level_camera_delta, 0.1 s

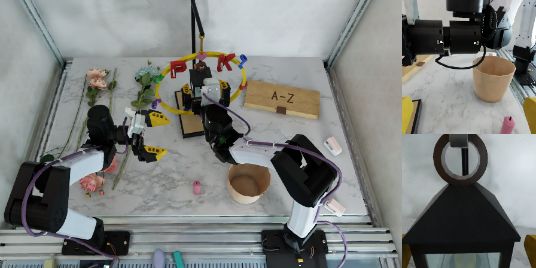R 14 714 590, -17 -2 98, 98 1 17, 93. L -100 735 417, 100 0 -2, -2 -2 -100, 91. Camera 950, 1 87 50, 100 -1 0

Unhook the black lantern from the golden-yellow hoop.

R495509501498498499500 L500500500500500500501
